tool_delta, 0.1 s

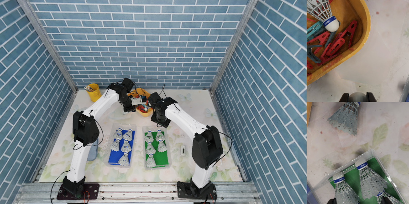R 54 736 456, 1 97 26, 89 11 -45, 48. L -119 760 571, 31 94 17, 18 11 -98, 18. Camera 881, 1 77 64, 100 -1 0

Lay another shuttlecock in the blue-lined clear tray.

R561501512490489521501 L498532424512494472499
